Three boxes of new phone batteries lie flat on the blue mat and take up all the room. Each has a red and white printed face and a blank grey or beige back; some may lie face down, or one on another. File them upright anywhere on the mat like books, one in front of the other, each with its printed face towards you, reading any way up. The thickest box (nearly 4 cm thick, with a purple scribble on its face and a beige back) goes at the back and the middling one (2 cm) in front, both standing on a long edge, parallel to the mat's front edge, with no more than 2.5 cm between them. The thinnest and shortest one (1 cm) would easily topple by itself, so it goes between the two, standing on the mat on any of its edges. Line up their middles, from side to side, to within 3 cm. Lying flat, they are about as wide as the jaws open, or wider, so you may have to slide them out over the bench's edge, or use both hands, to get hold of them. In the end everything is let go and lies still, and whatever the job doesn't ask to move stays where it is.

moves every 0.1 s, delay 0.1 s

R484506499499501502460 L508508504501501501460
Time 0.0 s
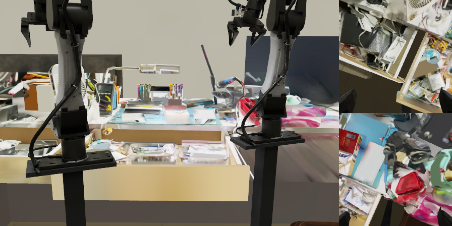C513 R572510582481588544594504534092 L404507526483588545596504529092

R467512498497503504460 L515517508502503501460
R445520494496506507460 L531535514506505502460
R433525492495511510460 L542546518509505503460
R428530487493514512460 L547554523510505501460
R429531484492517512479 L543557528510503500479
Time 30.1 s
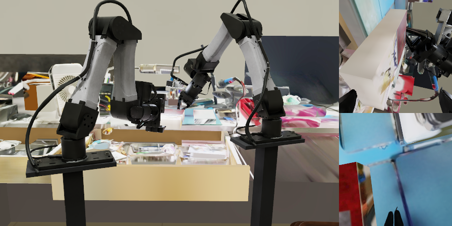C513 R512583604446583513540511591009 L493572556544524587512403521091

R518480488467569505540 L511512512502506503500
R527476479468568500540 L514504518504504501500
R543477478483561490540 L511506518504502501500
R555482483498554481523 L510509518503501501500
R562492487508544474508 L506509514
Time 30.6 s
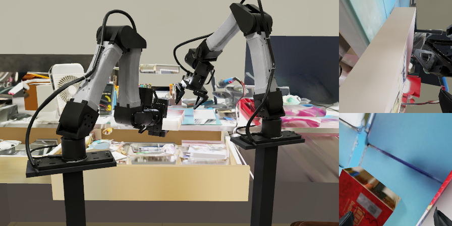C513 R522574592463591519591531528086 L498576563549522584514403518091

R563498492514536471500 L504507511502501501500
R546500501512525479500 L500507505
R529499507510516487500 L498509501
R516497510507509493500 L496507500
R509498507505505496500 L496506500
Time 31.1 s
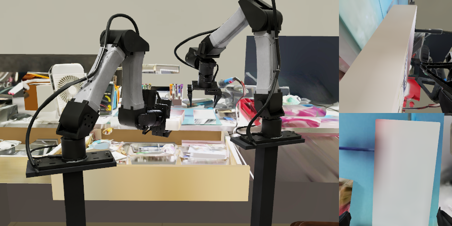C513 R537572586495594533600506498091 L500577566550520584513402516091

R506498506503503497500 L496506500
R505498505503503498500 L496506500
R503498504502502499500 L496505500
R502498503 L497502500
R501499502
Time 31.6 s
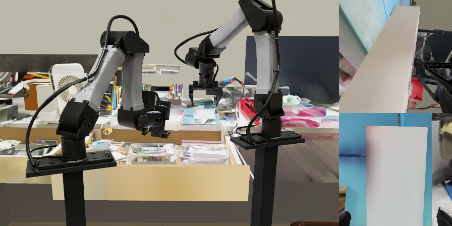C513 R539572587499593536600503494091 L500578566550521584514402516091

R500499502
hold
hold
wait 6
R499502500 L500492501501500499460
R499504500 L501483502503500498460
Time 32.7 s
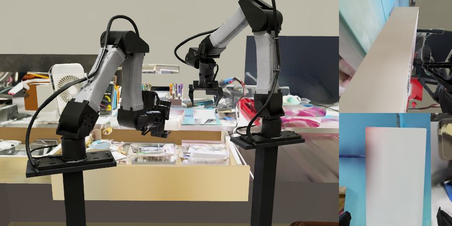C513 R539572588500593537600502494091 L500578566550520584515402515091

R500510499 L501483502503500498460
R501516496 L502483502503500498460
R504522493498500498500 L502485502503500498460
R505525492497501497500 L502493500501500499463
R505523492496501497500 L502493501501500499463
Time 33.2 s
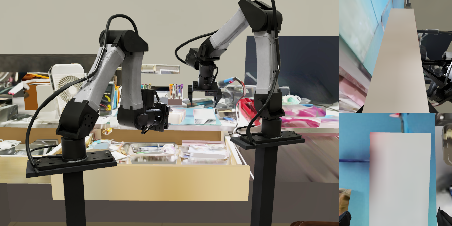C513 R538574589497591540600506494091 L499575567550518585513402513038

R505522492496501497500 L502493500500500499463
R505519493496501496500 L502493501
R505516493496500496500 L502493501
R505514493496500497500 L501493501
R504513494497500497500 L501494501
